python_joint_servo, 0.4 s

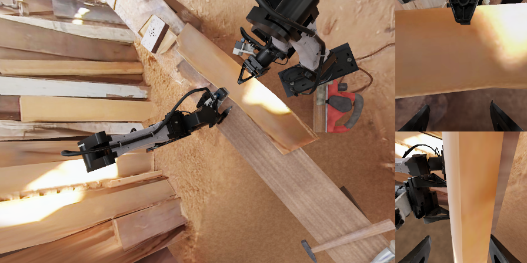R joints 30 112 9 45 -74 34, 77 -77 18, -36 91 -23, 7 -22 -97, 68. L joints -91 78 23 -2 -14 -20, 37 26 20, 24 -54 -80, -92 -40 -1, 72. Camera -65 -190 898, 3 38 -93, -35 -86 -36
right.servo_j([0.522, 1.951, 0.149, 0.780, -1.289, 0.588])
right.gripper.move(0.068)
left.servo_j([-1.594, 1.353, 0.394, -0.032, -0.247, -0.347])
left.gripper.move(0.072)

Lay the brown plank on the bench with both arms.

right.servo_j([0.554, 1.848, 0.126, 0.768, -1.253, 0.671])
right.gripper.move(0.039)
left.servo_j([-1.595, 1.369, 0.385, -0.048, -0.256, -0.342])
left.gripper.move(0.071)
